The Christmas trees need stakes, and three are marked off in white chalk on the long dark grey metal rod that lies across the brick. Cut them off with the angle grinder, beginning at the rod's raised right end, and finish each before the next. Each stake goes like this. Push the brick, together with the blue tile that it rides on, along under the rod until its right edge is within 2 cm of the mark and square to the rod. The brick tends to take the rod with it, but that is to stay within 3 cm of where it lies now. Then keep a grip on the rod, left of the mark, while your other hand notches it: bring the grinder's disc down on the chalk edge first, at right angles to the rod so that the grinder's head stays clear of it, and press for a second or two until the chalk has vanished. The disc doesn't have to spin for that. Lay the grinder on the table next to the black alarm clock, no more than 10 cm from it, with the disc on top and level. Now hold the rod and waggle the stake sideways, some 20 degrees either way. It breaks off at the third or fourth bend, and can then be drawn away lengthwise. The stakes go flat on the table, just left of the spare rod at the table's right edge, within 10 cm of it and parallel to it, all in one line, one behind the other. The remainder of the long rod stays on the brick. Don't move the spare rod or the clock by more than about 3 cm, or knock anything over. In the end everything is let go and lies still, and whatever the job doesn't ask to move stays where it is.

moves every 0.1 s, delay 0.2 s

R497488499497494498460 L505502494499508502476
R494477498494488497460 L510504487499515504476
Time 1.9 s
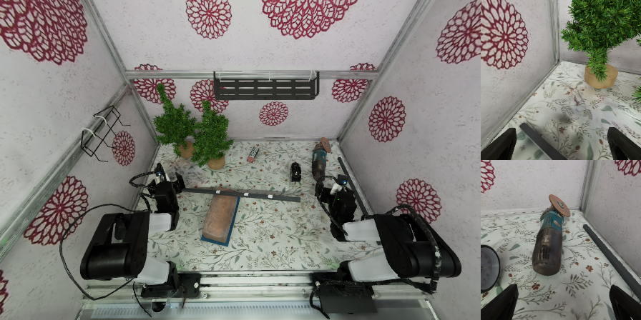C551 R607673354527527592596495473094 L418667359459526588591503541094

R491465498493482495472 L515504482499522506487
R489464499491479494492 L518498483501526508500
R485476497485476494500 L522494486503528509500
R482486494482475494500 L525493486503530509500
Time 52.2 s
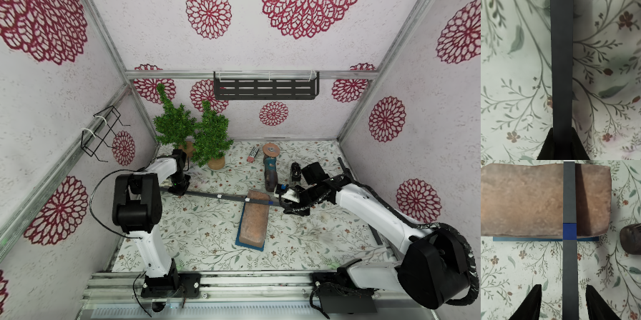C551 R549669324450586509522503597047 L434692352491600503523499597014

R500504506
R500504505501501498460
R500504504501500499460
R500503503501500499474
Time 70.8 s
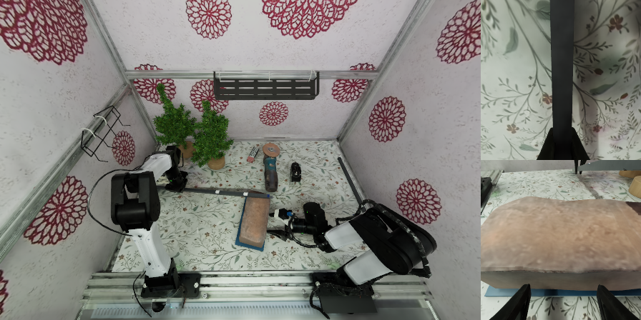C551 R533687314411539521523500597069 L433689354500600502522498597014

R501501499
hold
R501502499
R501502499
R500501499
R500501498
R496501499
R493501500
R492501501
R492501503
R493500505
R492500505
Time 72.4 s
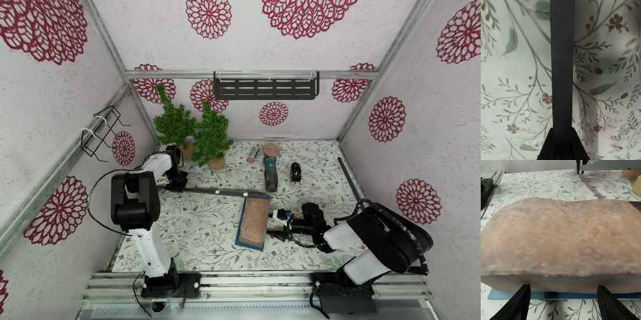C551 R532687313410539520523501597069 L433689354501600502523498597014

R487500506
R487500507
R486500506
R486500506
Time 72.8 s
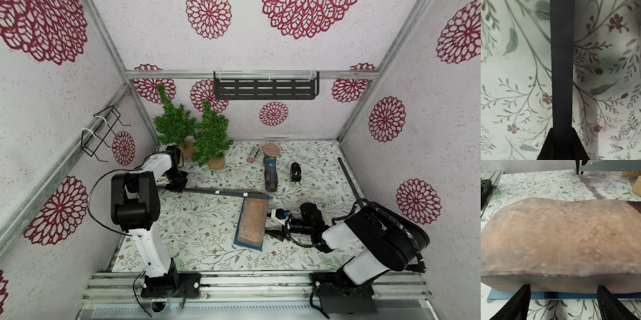C551 R530687314410539521523501597069 L433689354500600502523498597014

R486499506
R486499506
R485499506
R485499506
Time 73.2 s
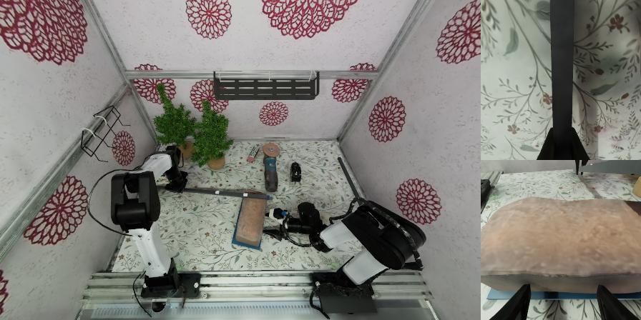C551 R529687315411540521523501597069 L433689354500600502523498597014

R485499506
R485499505
R485499505
R485499505
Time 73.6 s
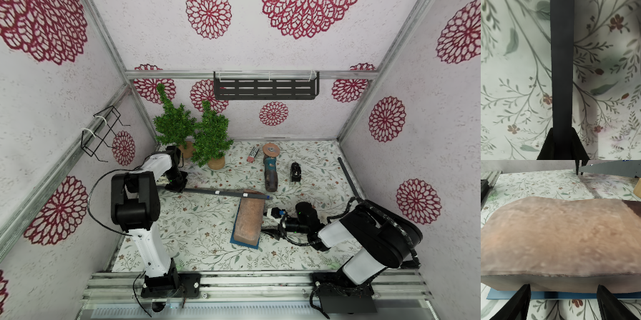C551 R527687315411540521523501597069 L433689354500600502523498597014

R485499505
R484499505
R484499505
R484499505
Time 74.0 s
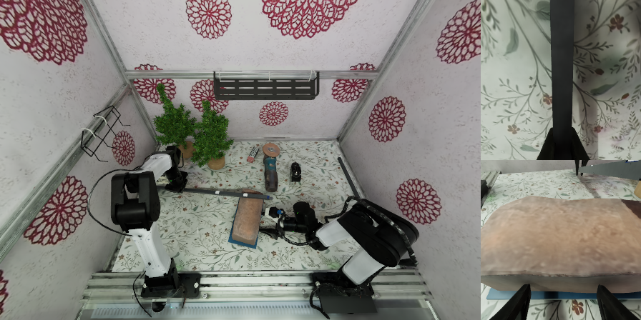C551 R525688316411540521524501597069 L433689354500600502523498597014

R484498505
R485499504
R484499504
R484499504
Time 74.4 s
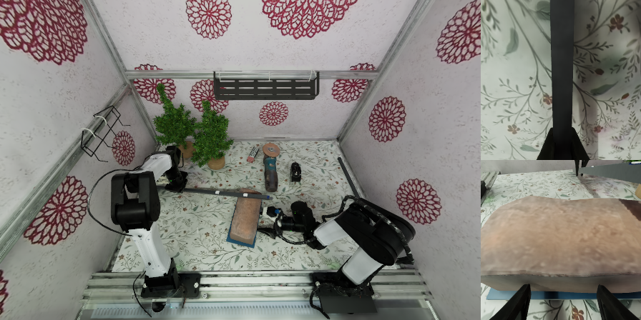C551 R523688316411540521524501597069 L433689354500600502523498597014

R484498504
R484499504
R484499504
R483499504
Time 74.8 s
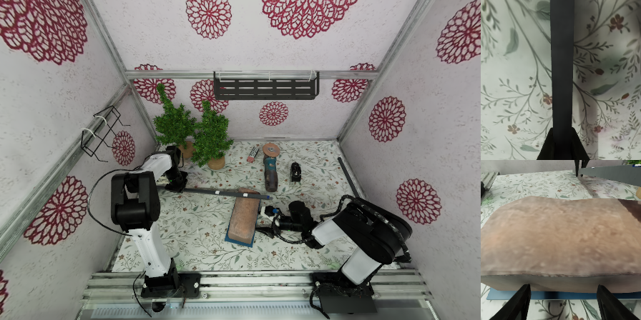C551 R521688317411540522524501597069 L433689354500600502523498597014

R483499504
R483499504
R484499503
R484499503
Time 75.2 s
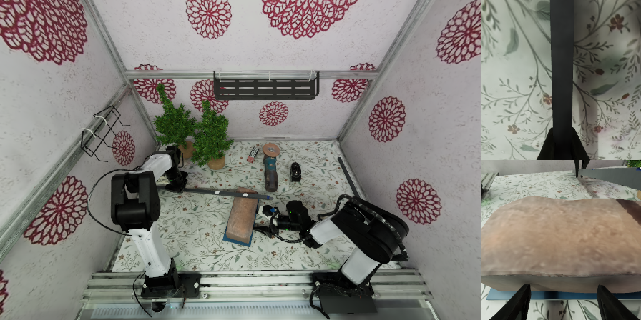C551 R519688318411540522524501597069 L433689354500600502523498597014

R484499503
R483499503
R483499503
R483499503
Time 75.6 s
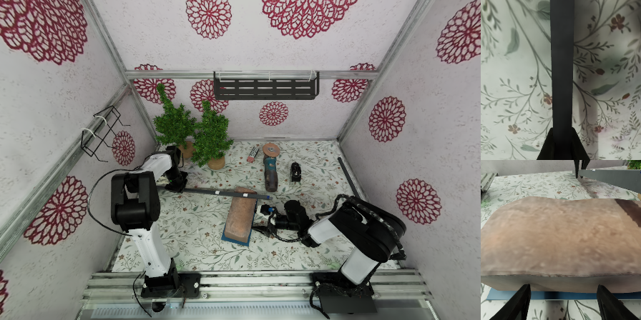C551 R517687318411540522524501597069 L433689354500600501523499597014

R483499503
R483499503
R483499503
R482499503
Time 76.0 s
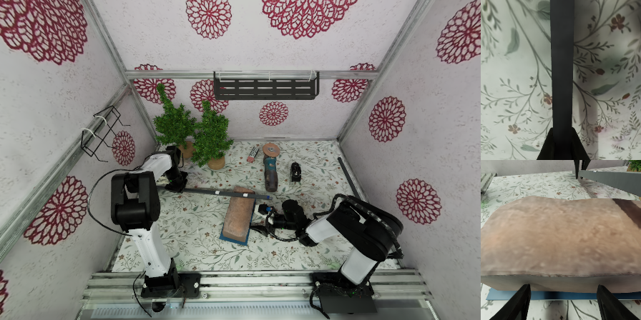C551 R515688319411540522524501597069 L433689354500600501523499597014

R482499502
R482498502
R483498502
R483498502
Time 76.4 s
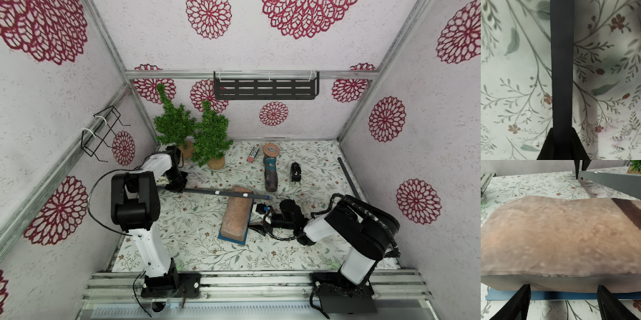C551 R513688319411541522524500597069 L433689354500600501523499597014

R482498502
R482499502
R482499502
R482498502
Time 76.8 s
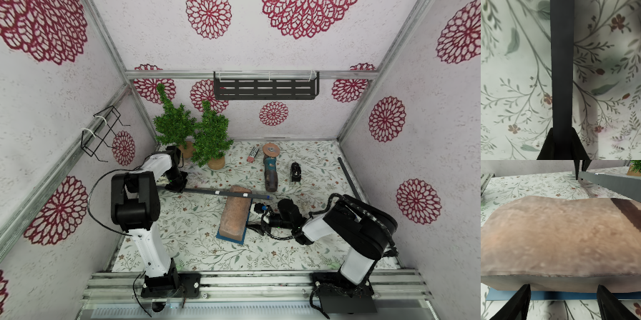C551 R512688320411541522524501597069 L433689354500600501523499597014

R482498502
R482498502
R486499500
R491499499
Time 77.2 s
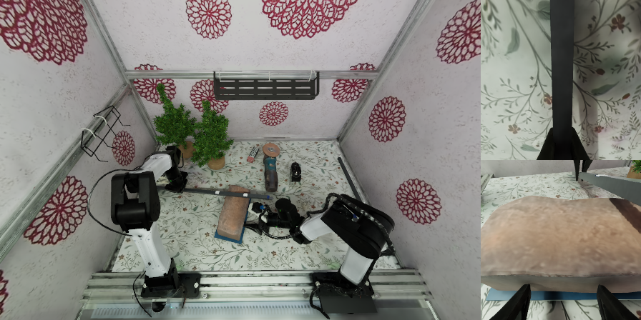C551 R510688321411541522524501597069 L433689354500600501523499597014

R493499499
R492499499
R492499499
R492499499
R492499499
R492499499
R492499499
R492499499
R492499499
R492499499
R492499499
R492499499
R492499499
R503490492 L500501500
R513481486 L500501500500500501490
R515480485
R511473482499504499519 L500502500501499502490
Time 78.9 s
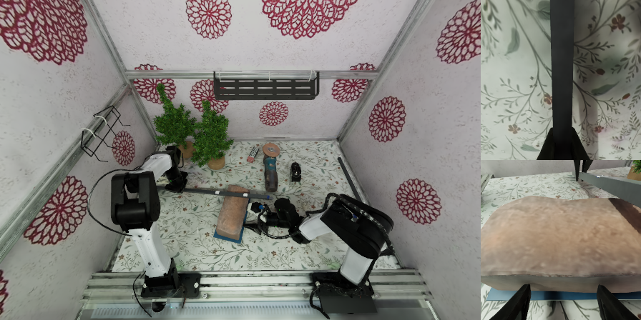C551 R510687320411541522524501597069 L433689354500600501523499597014

R504473479497509496519 L500503500
R504476478495512493510 L500503500
R505476478493515492500 L501501500501499502490
R510482483491520489500 L501501500
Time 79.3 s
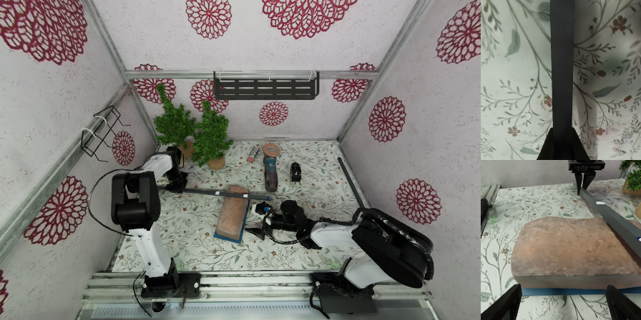C551 R511675314411538524526499597087 L433690354499600501523499597014

R510486486491520489500
R511478490492523489500
R513476494492526488500
R518476501492528487500
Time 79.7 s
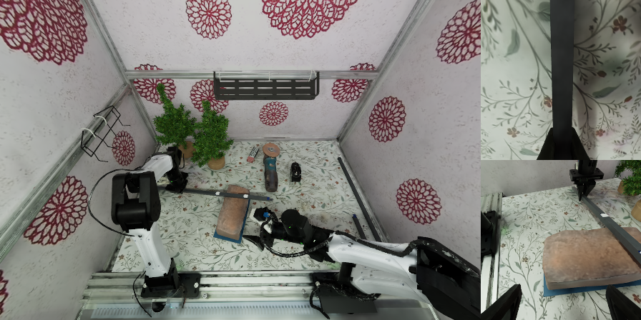C551 R510664305415543531536502593087 L433690354498600502523499597014

R522478510492529486500
R529489524492530485500
R532495532492530485500
R532502539493527486500
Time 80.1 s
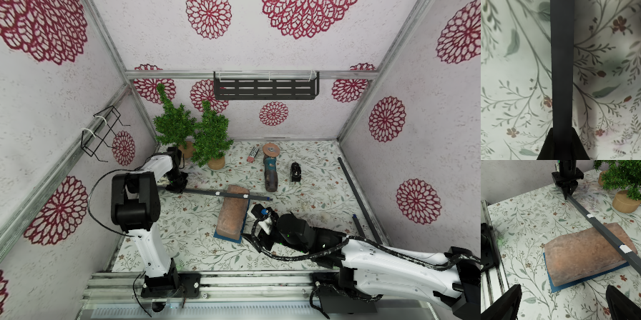C551 R511653303427552544555505584087 L433690354498600502522498597014

R532507545494525487500
R528507540496520489500
R525504538497518491500
R522500539497517492500
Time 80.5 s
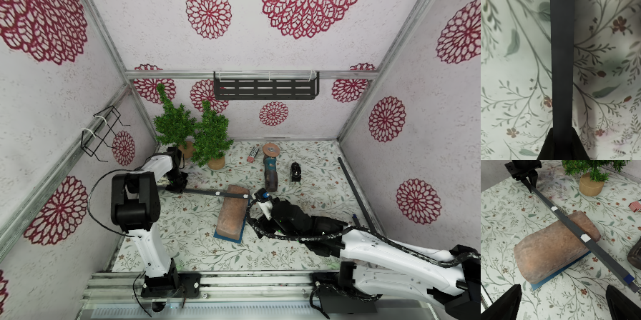C551 R518652314446563556574504567087 L433690354498600503522498597014

R519498538498516493500
R519500540498517493500
R519503540497517492500
R518504538498516493500
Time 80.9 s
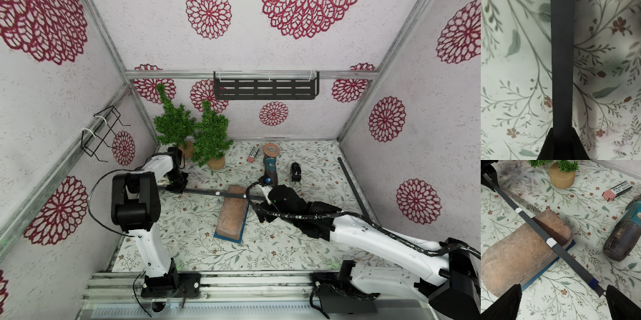C551 R524653326460569560584501555087 L433690354497600502522498597014

R519506539498516493500
R518508539498516492500
R516507537498516493500
R515510538498516492500
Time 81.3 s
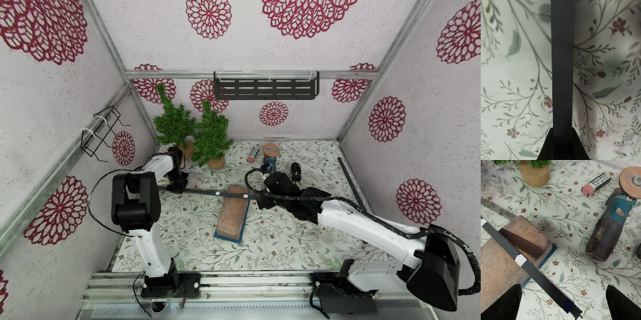C551 R528656337474574562591498542087 L433690354496600502522498597014

R516513537498517492500
R515513535498516492500
R516516536498516492500
R516516537498516492500
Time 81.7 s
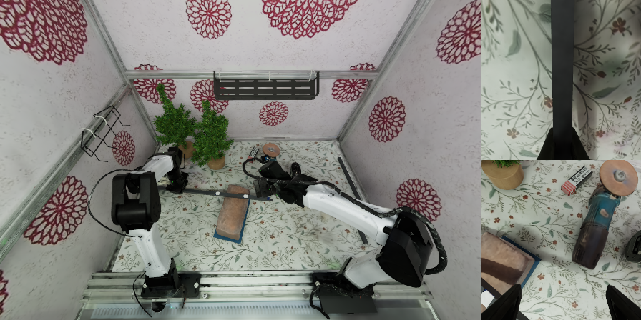C551 R531660349487578561596494529087 L433690354496600502522498597014

R516517541499517492500
R514512530499513493500
R515514527499513492500
R515513526499512492500
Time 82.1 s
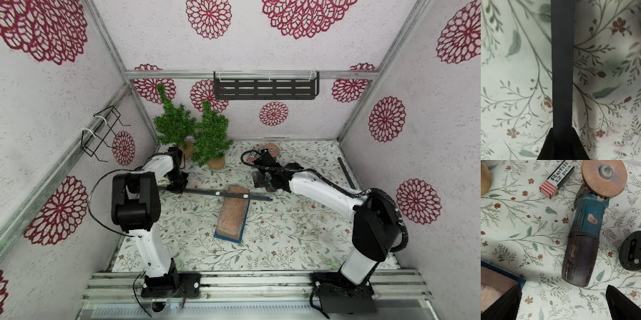C551 R533666361499580559598490515087 L433690354496600502522498597014

R514514529499513492500
R516515526499512492500
R516512518499510493500
R515509513499508493500
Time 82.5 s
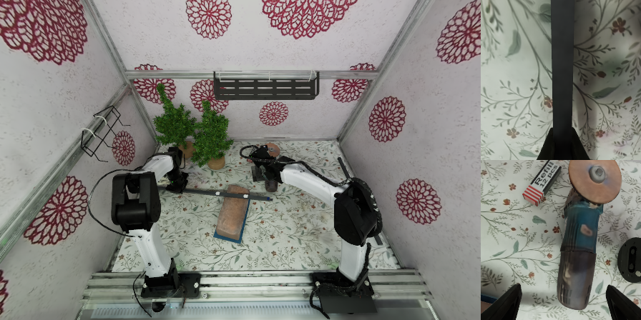C551 R534671370508581558599487506087 L433690354496600502522498597014

R513508511499507494500
R512508510500507494500
R512509509500506494500
R512509508499506494500
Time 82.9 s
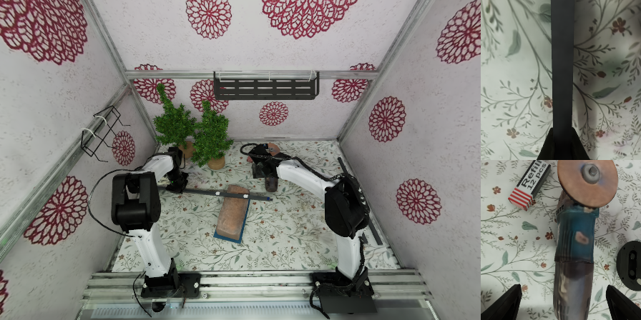C551 R536674374513582556599485500087 L433690354496600502522498597014

R511508509500506494500
R512507509500506494500
R512506506500505494500
R511504504500504494500
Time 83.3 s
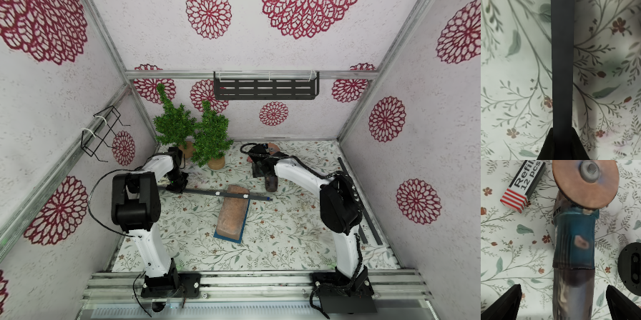C551 R536676376516582554599483497087 L433690354496600502522498597014

R510502503500503495500
R509502503500503495500
R509502503500503495500
R509502503500503495500
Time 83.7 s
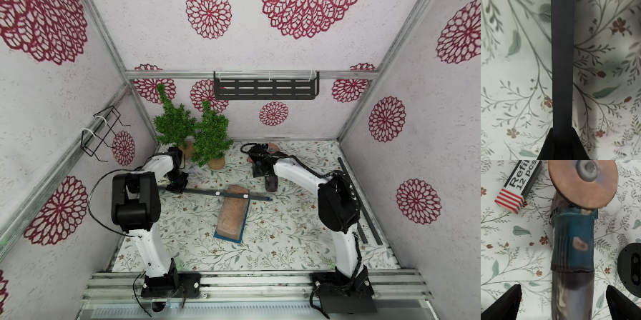C551 R537677377517583554598483496087 L433690354496600502522498597014

R508503502500502496500
R506502500500502497500
R504500500
hold
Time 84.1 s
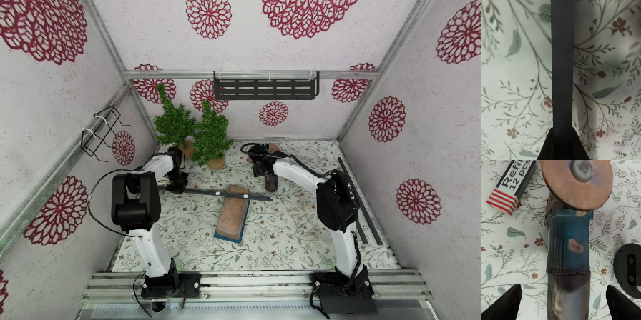C551 R539677377520582553598480494087 L433690354496600502522498597014

hold
hold
hold
R502512509500499502500
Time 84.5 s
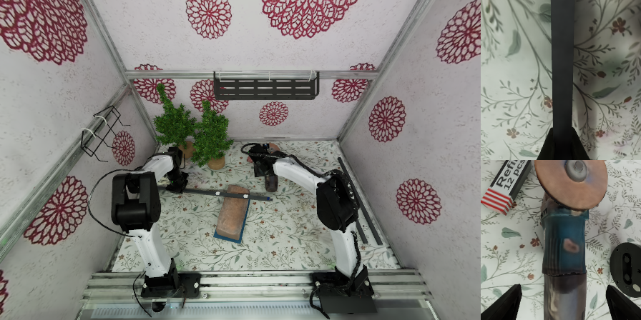C551 R540677377522582553597478493087 L433690354496600502522498597014

R506524517
R505524517500499503500
R506530519500497504500
R503531520500496505500
R499526515500495504500
